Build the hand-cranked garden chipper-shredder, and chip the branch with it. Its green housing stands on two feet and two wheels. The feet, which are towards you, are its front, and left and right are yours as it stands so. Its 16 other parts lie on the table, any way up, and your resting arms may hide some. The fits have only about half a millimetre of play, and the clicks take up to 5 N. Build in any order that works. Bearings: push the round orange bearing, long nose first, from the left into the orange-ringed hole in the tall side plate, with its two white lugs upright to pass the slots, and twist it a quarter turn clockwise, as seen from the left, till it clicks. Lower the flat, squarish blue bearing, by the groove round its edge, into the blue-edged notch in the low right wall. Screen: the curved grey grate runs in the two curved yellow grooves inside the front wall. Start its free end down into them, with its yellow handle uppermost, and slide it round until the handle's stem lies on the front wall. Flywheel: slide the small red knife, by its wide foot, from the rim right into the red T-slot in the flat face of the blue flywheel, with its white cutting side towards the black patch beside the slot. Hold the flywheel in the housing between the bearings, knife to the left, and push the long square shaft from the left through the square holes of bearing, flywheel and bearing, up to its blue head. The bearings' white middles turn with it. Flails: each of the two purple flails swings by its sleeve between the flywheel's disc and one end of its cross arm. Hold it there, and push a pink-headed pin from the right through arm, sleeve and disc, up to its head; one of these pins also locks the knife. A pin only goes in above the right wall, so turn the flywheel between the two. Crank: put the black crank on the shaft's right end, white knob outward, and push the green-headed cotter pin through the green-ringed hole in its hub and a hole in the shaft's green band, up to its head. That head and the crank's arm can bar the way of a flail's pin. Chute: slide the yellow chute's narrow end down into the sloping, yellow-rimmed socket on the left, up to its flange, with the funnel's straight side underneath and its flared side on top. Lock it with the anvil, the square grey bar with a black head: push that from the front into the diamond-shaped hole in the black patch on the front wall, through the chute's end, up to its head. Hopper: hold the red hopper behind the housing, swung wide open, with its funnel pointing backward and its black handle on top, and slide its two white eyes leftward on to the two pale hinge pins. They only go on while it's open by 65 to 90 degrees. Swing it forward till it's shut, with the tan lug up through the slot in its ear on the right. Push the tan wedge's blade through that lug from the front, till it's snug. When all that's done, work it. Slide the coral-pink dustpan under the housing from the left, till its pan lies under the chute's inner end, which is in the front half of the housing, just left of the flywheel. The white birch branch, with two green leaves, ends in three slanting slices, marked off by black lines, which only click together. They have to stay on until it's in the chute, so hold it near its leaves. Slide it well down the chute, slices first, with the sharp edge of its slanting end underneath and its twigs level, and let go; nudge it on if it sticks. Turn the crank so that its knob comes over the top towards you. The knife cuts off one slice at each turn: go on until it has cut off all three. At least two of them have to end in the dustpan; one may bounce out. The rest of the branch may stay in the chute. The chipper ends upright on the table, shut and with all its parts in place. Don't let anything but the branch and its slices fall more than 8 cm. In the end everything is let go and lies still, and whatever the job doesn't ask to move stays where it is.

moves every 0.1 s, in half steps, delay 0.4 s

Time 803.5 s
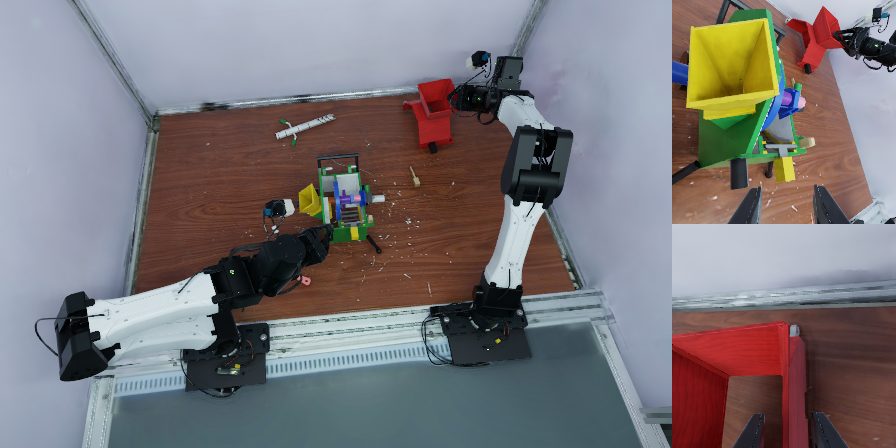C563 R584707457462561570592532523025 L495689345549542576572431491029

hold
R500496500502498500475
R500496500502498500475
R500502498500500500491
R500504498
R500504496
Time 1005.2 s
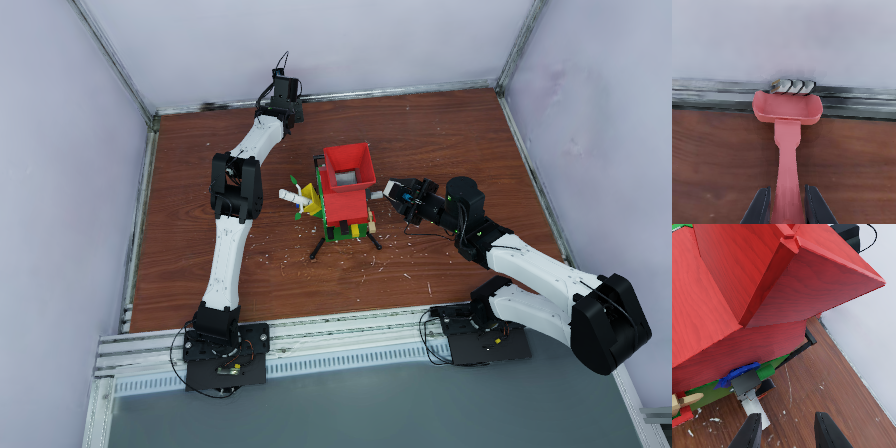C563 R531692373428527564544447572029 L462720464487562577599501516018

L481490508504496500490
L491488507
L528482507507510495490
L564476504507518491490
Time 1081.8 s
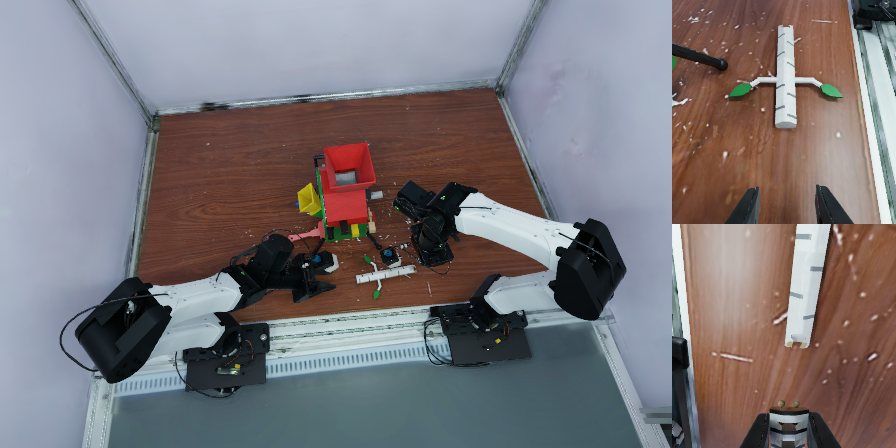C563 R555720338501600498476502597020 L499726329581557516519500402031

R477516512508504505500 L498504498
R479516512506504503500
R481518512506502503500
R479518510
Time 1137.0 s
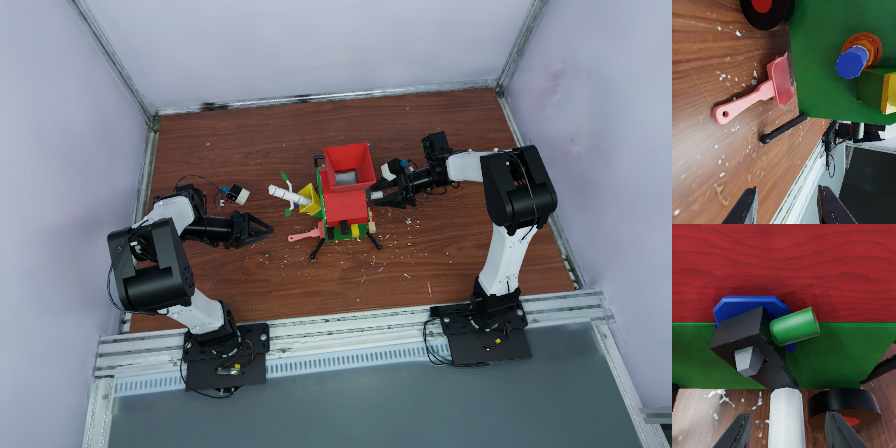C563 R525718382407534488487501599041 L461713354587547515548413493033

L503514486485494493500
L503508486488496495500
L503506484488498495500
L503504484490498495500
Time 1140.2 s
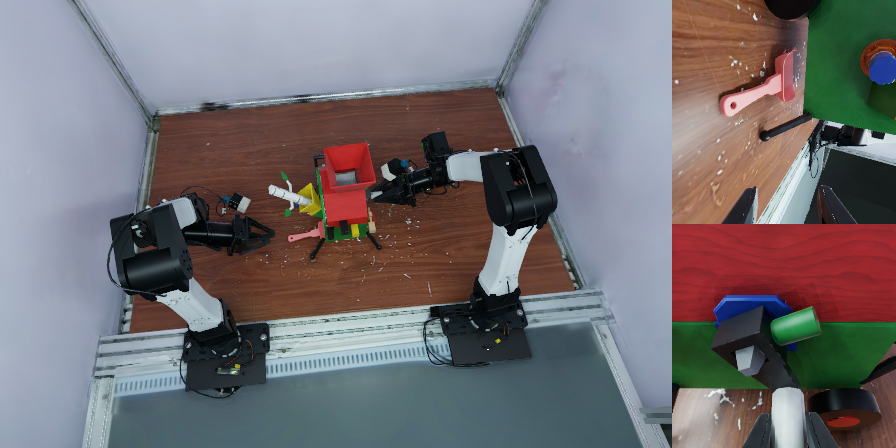C563 R525718381407534488487501599018 L461717353590542513542409506033

R500484522496500500500
R499472530
R499462530496500500500
R498454524
R498444522
R497436510506498503500
R496432500508498505500
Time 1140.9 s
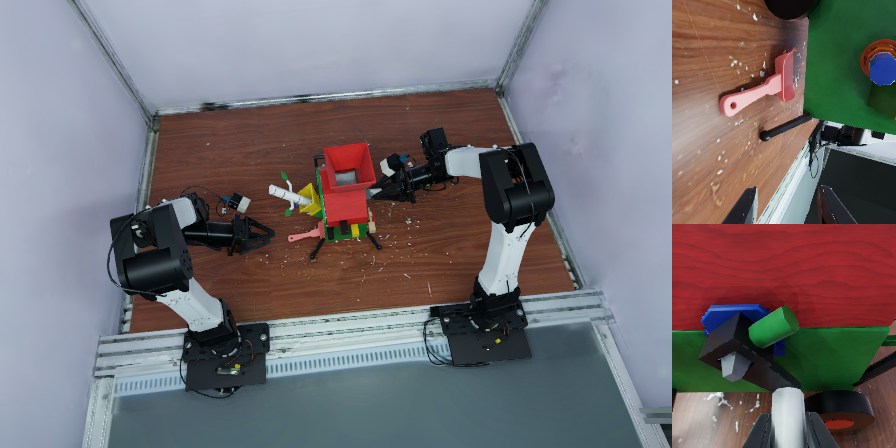C563 R524716384407534486487506599018 L461717353590542513542409506033

R499428488508498505500
R502420482510498505500
R503416470509498507500
R504420456505498507500
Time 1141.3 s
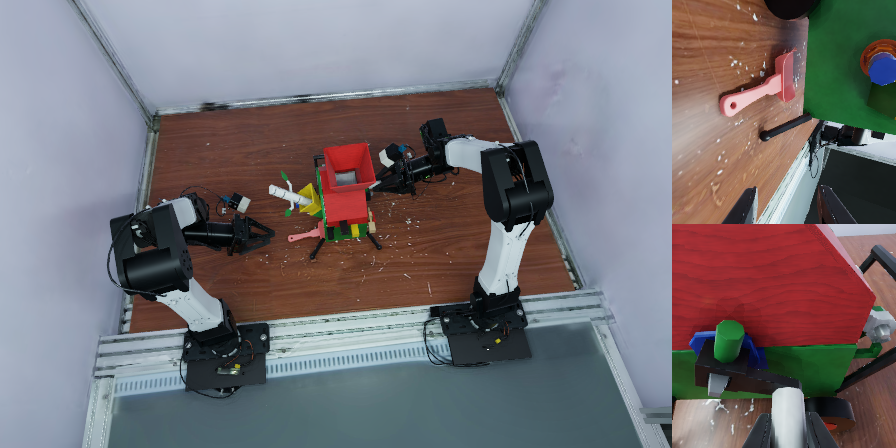C563 R524712386408536486487507599018 L461717353590542513542409506033

R505436442499498506500
R508456434495498506500
R506476432494498503500
R506492434494498501500
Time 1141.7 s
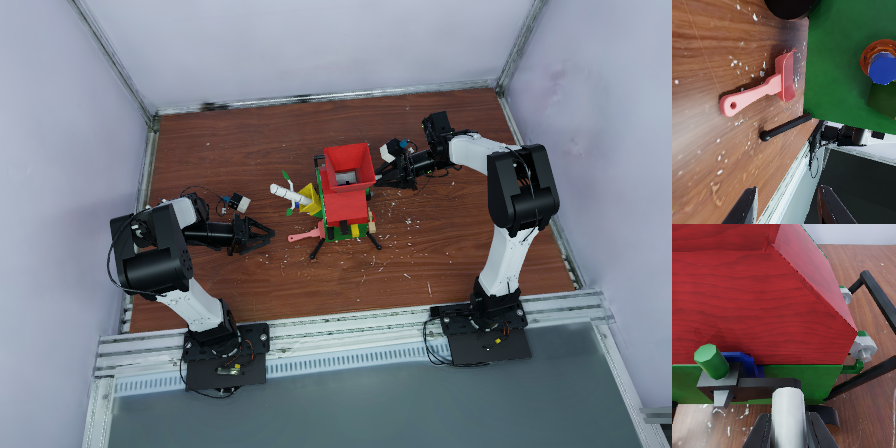C563 R524704386407536489488499599018 L461717353590542513542409506034

R506508438494498501500
R505520442494498499500
R503532448494500497500
R502542454494500495500
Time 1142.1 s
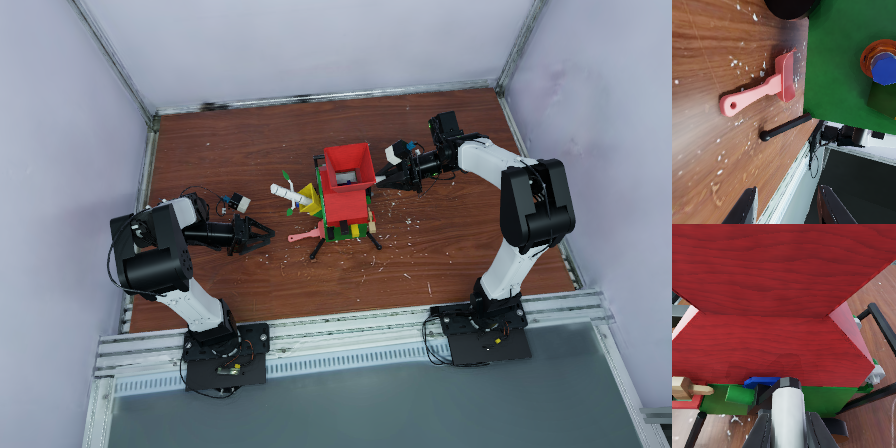C563 R526699379406533490487496599018 L461717353590542513542409506034

R502550460493500493500
R501552472495500491500
R499546486501500492500
R497544492503500492500
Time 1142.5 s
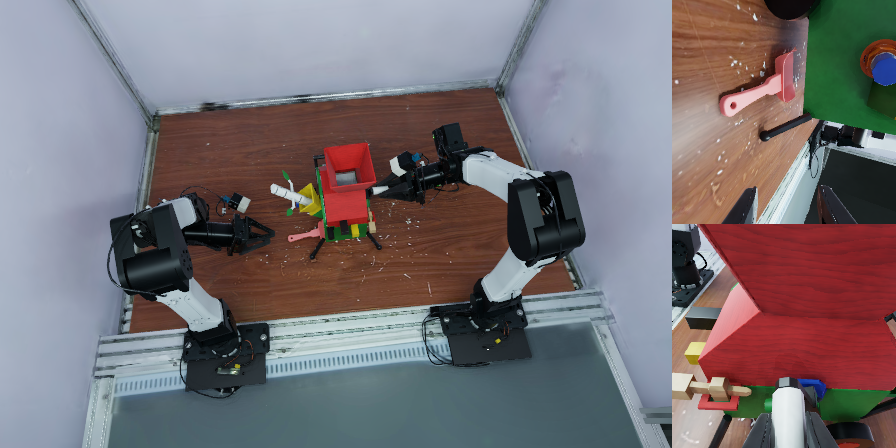C563 R527701372405530488487496599018 L461717353590542513542409506034

R498548498501502492500
R500554502499502490500
R499560506497502488500
R499558512501502488500
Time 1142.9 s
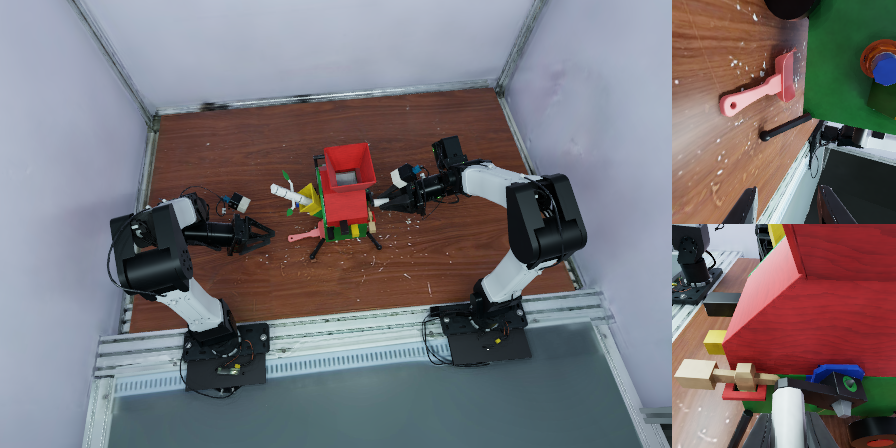C563 R527705368405529487486498599018 L461717353590542513542409506034

R498550520507502489500
R498538524511502491500
R497536532511502491500
R496534540509502491500
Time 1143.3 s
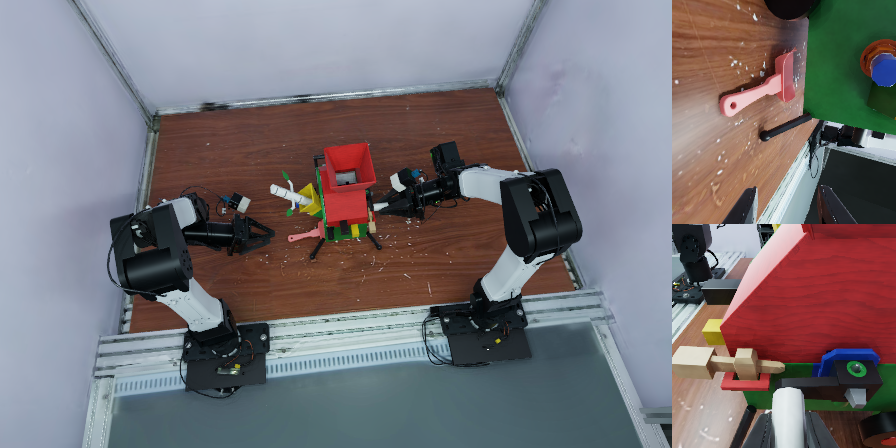C563 R527711368405529485486504599018 L461717353590542513542409506034

R496530548509502491500
R495524552509502493500
R495512554509502493500
R495504556509502493500
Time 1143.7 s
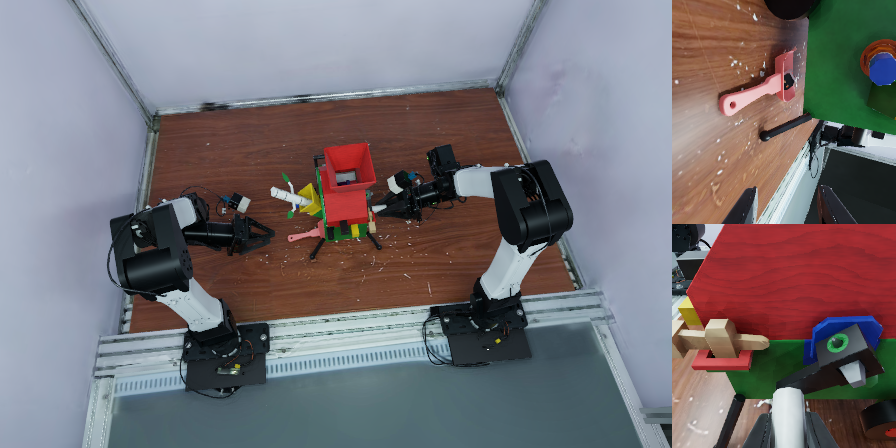C563 R526716370406530485486505599018 L461717353590542513542409506034

R497492554509502493500
R497482554509502493500
R497470552511502495500
R495460550510502497500
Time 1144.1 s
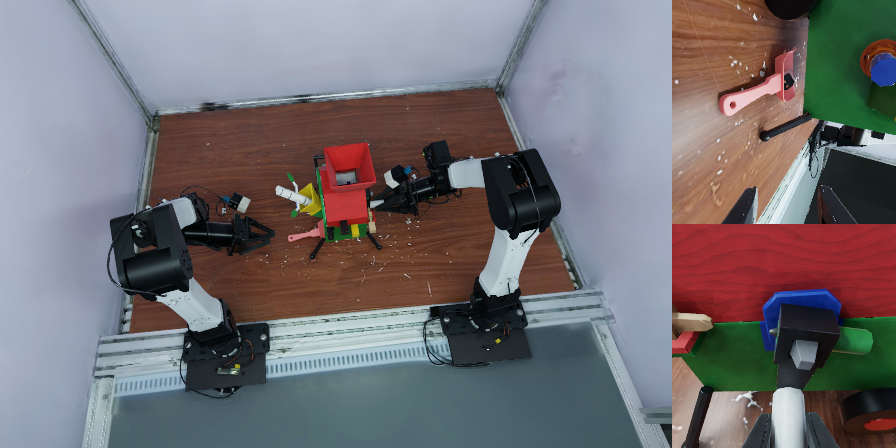C563 R525718376406530485486507599018 L461717353590542513542409506034

R496448542512500499500
R495440536514500501500
R496430526516500503500
R493422515518498506500
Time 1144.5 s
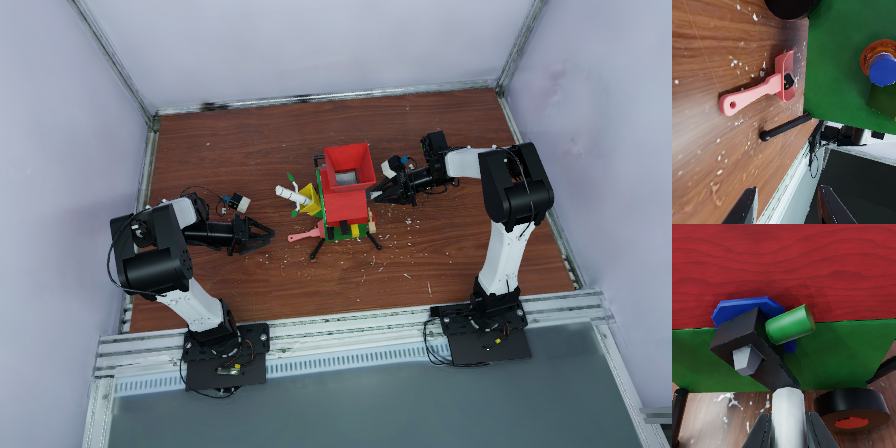C563 R525717382407533485487509599018 L461717353590542513542409506034

R496414504517498508500
R496404496519498508500
R497408494519498510500
R497416492515498511500
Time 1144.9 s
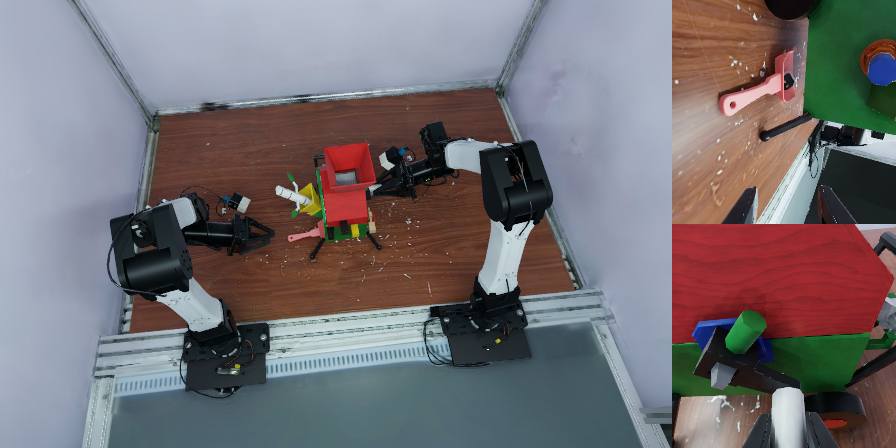C563 R525714385408536485488510599018 L461717353590542513542409506034

R495428489509496513500
R495442486503496512500
R495452486501496512500
R497454486501496510500
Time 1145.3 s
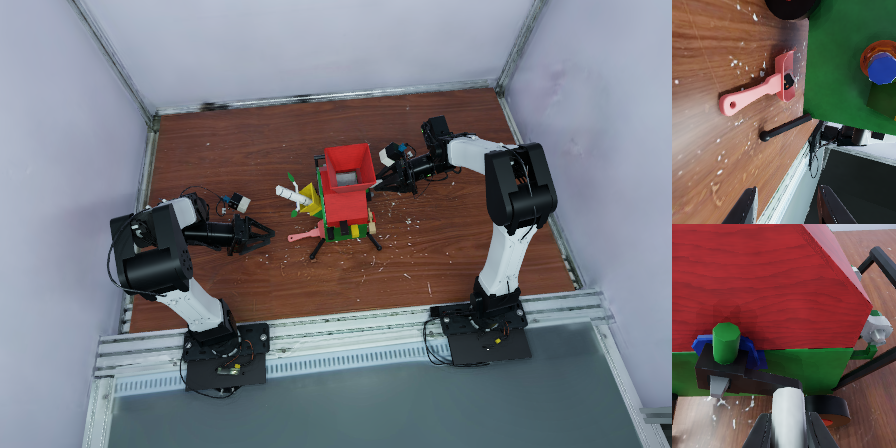C563 R525710386409539488489504599018 L461717353590542513542409506034

R497458486501496510500
R497466488499496510500
R497482492499496506500
hold
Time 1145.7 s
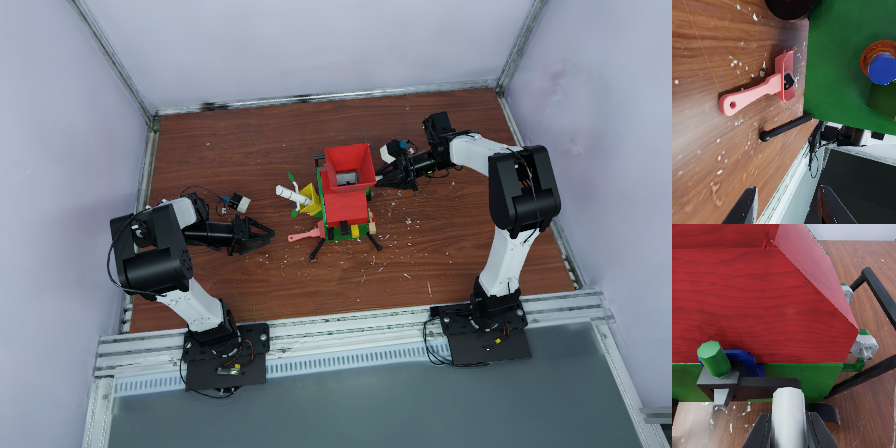C563 R525707386408538489488501599018 L461717353590542513542409506034

R497504506
R497506506
R497508508
R497508508
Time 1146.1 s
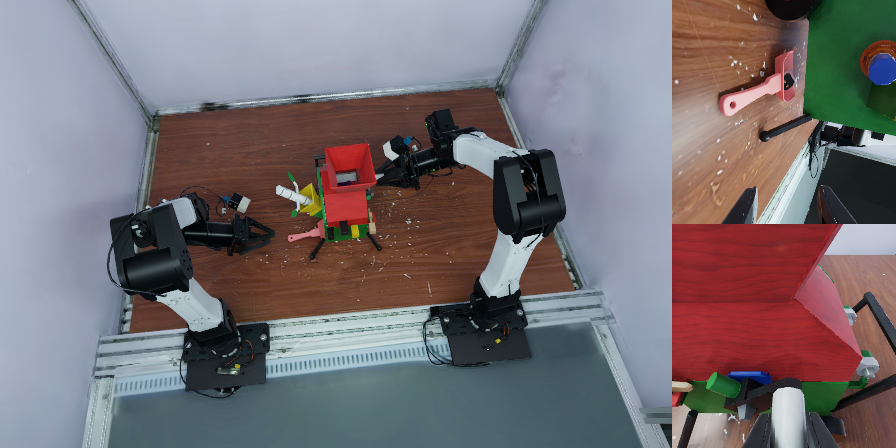C563 R525702384407534487487503599018 L461717353590542513542409506034

R497508508
R497508508
R497506506
R497506506
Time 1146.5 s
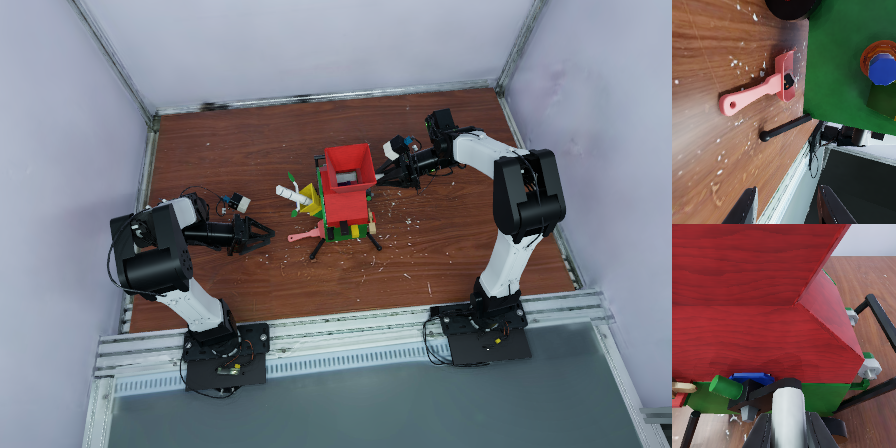C563 R525701384407534486486503599018 L461717353590542513542409506034

R500504504
R500504504
R500504502
hold
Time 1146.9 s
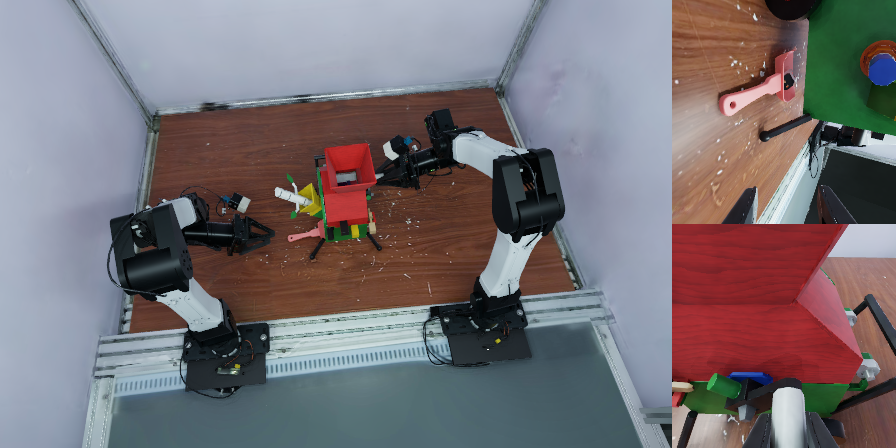C563 R525702384407533486486502599018 L461717353590542513542409506034

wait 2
R501494488
R504486474
R506480460
R509476449502502500500
R509482441
R508492436
R508508438494500497500
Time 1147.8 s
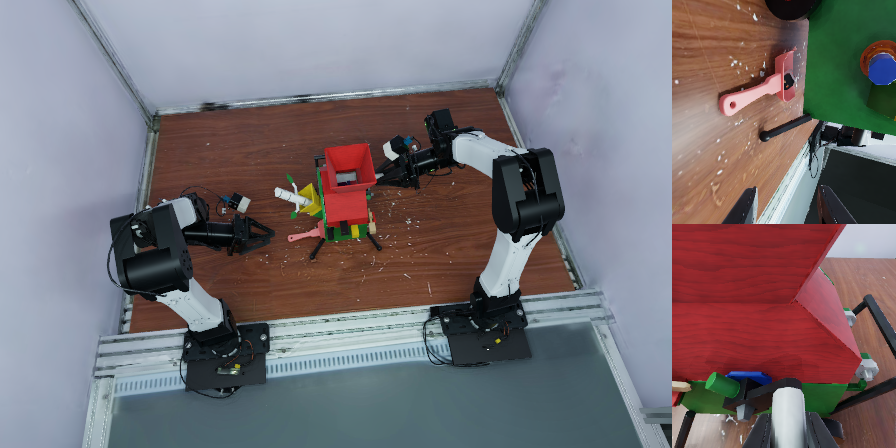C563 R525701384407533487486500599018 L461717353590542513542409506034

R508518438494500497500
R508532438492500497500
R507544440488500495500
R505554446484500495500
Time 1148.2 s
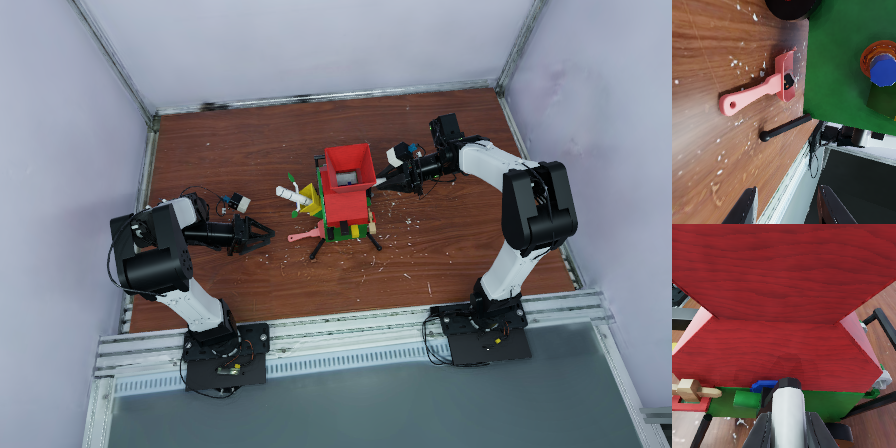C563 R526699378406532489487495599018 L461717353590542513542409506034

R504562452483500490500
R504566460483500488500
R505572464481502484500
R505580472482504482500
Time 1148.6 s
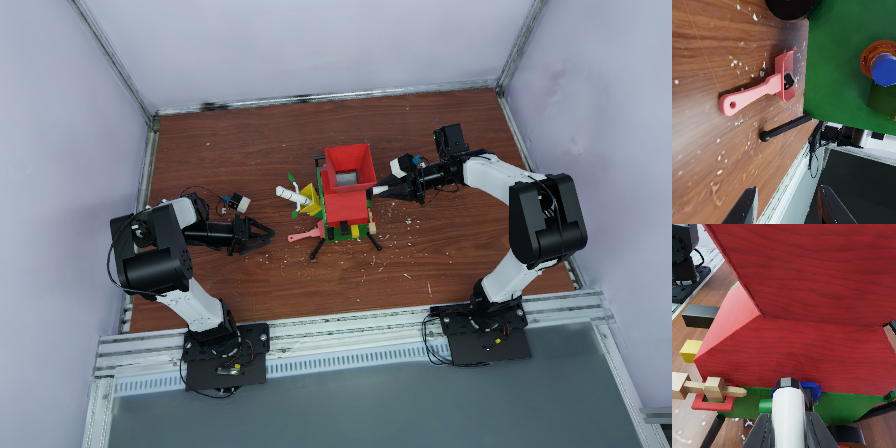C563 R526700373405529490487490599018 L461717353590542513542409506034

R506588476480504480500
R505592484480506478500
R505594490482506476500
R506594501486508475500
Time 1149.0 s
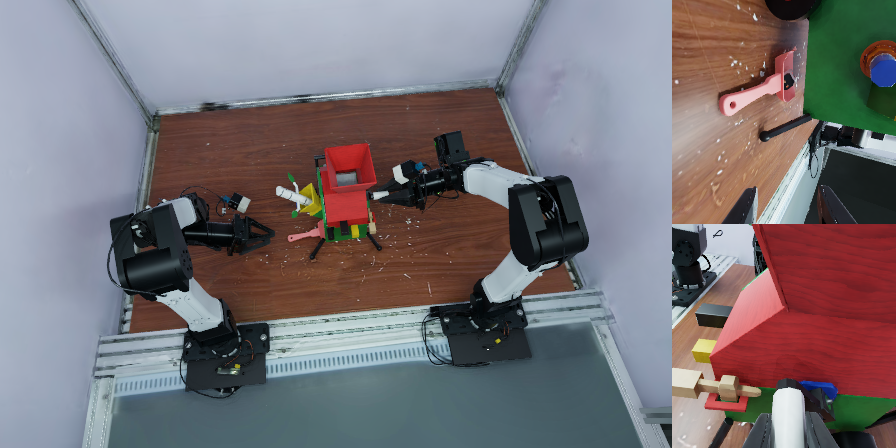C563 R526701371404525489486489598018 L461717353590542513542409506034

R505590512492508473500
R506586525497510472500
R505586535499510470500
R504578549503510470500
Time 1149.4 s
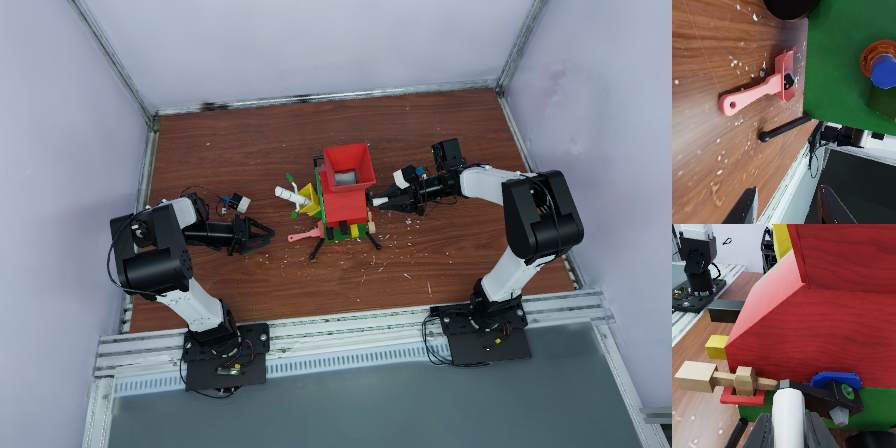C563 R526705368404521484483497599018 L461717353590542513542409506034

R505556559508508477500
R505532559510508481500
R505516559507506485500
R505498555505506488500
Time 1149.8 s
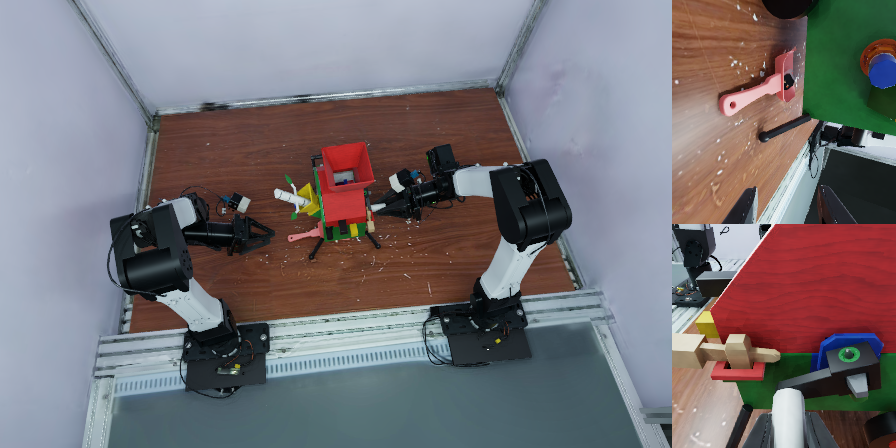C563 R525715370405525483484505599018 L461717353590542513542409506034

R505488553503504490500
R506474545503504492500
R507464537500504496500
R508456525500504498500
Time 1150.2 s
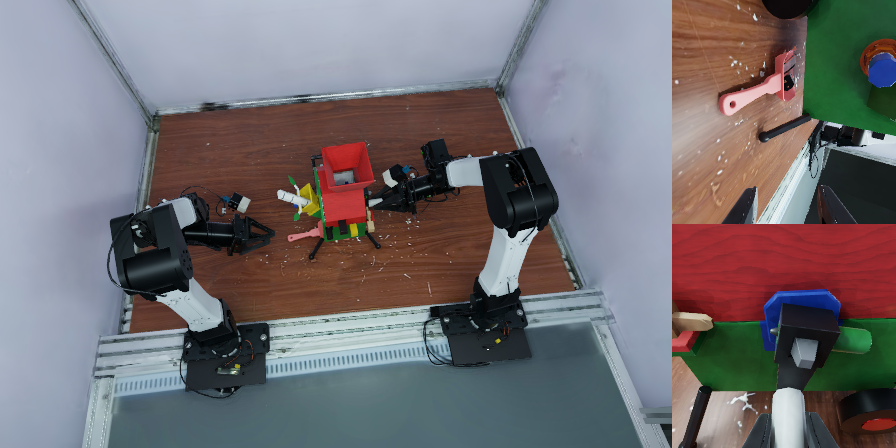C563 R524718377406530484485504599018 L461717353590542513542409506034

R511454513
R510452499494502497500
R511446491
R512442479
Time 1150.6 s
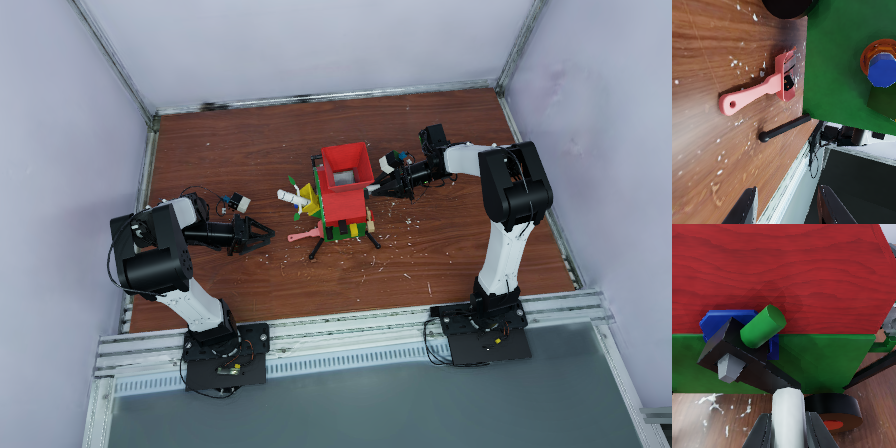C563 R523714386407533487486499599017 L461717353590542513542409506034

R515440471498502498500
R515454471
R514474475492502497500
R514492481490504495500
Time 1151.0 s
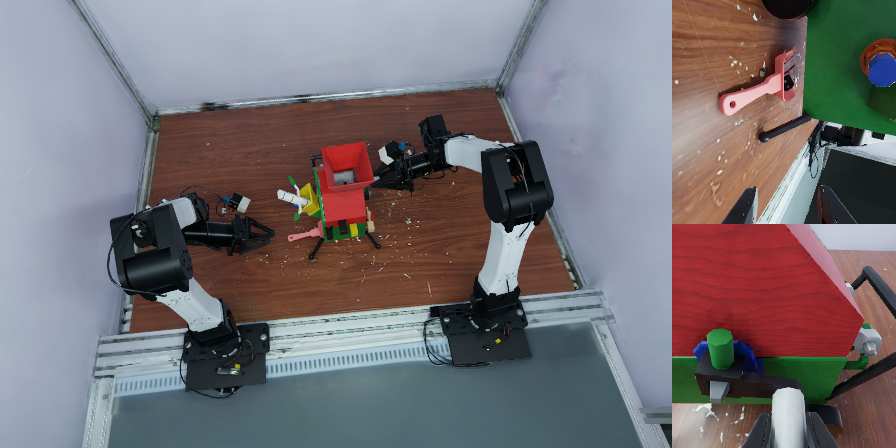C563 R523709388407533486486500599017 L461717353590542513542409506034

R513498485492504495500
R513496485492504495500
R513498485492504495500
R513498485492504495500
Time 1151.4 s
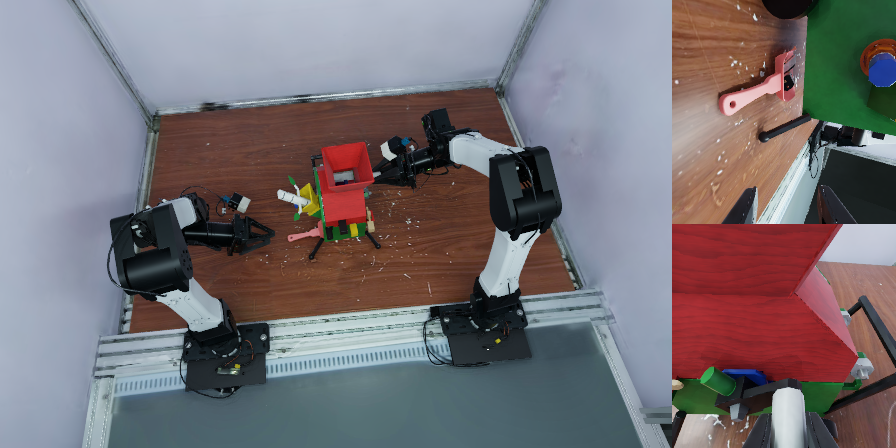C563 R523703386406532487485497599017 L461717353590542513542409506034

R511502489492502495500
R509508493492502495500
R506512499494502495500
R506514501497502494500
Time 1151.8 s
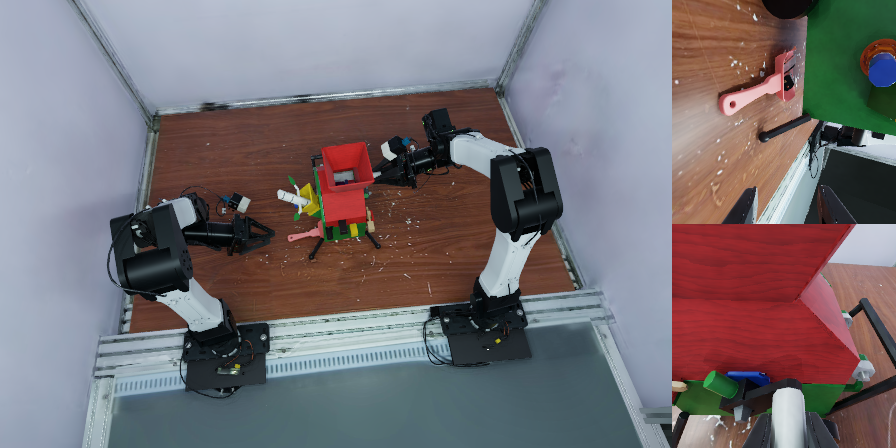C563 R523701385406532487485497599017 L461717353590542513542409506034

R506514501497502494500
R506512501497502494500
R506512501497502494500
R504512502499502494500
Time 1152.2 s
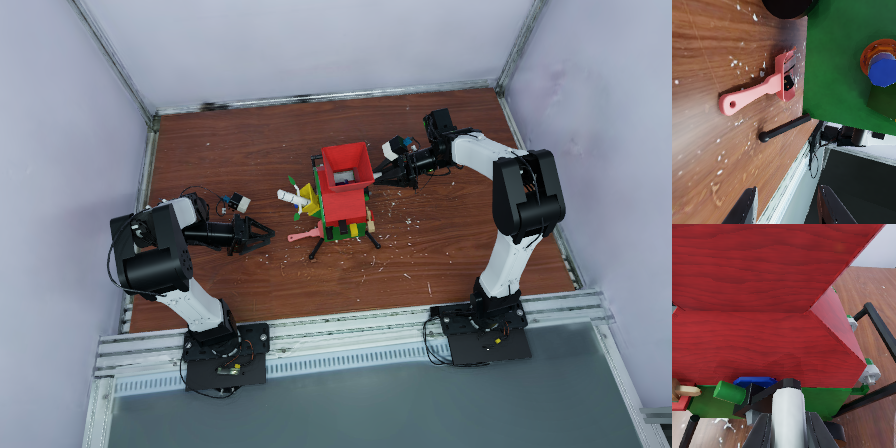C563 R523700384406531486485499599017 L461717353590542513542409506034

R504512502
R504512502
R502510502
R502510502
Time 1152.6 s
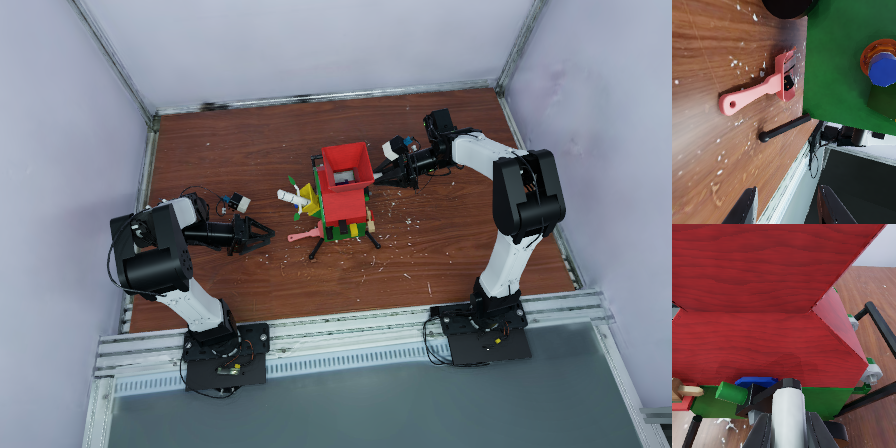C563 R523700383406531486485500599017 L461717353590542513542409506034

R502508502
R500508502
R500506500
R500506500
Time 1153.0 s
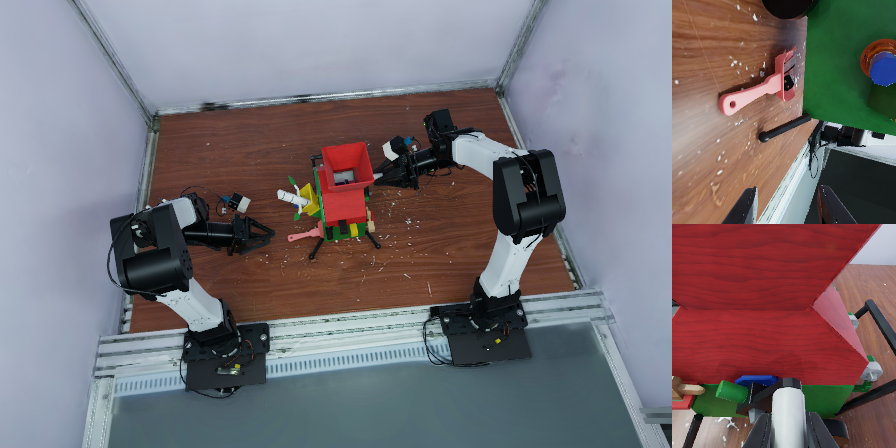C563 R524701383406532486485500599017 L461717353590542513542409506034

R500506500
R500504500
R500504500
hold
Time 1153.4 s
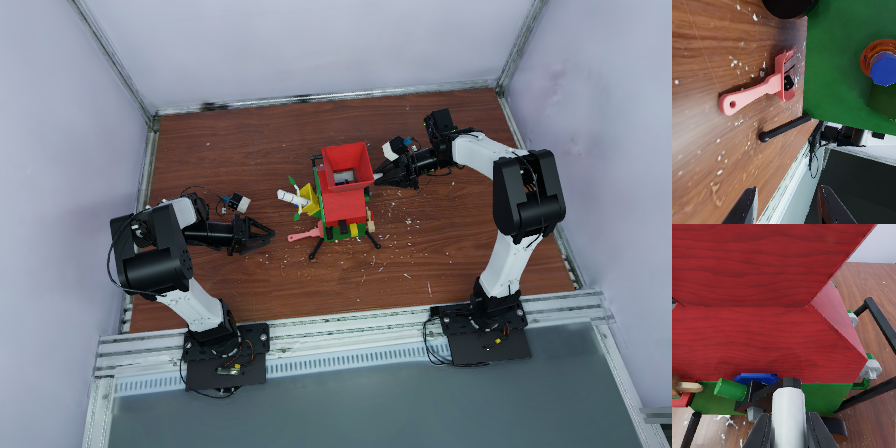C563 R524701384406533486485500599017 L461717353590542513542409506034

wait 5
R501496492498502500500
R499488486496504498500
R503484472
R504480456
R505486448498502498500
R505496448500500498500
R504508456
R501516464
R500522474506502501500
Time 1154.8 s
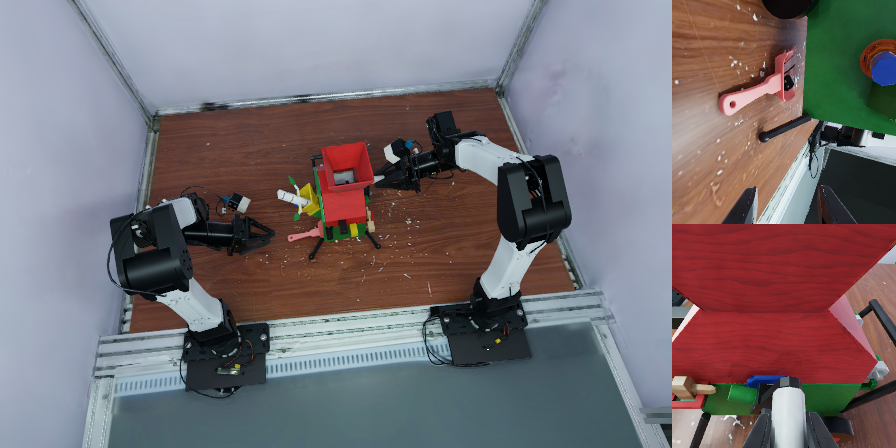C563 R525700380406533487486499599017 L461717353590542513542409506034

R499522486512504503500
R498510500516504505500
R498506502514502505500
R498508502510502505500
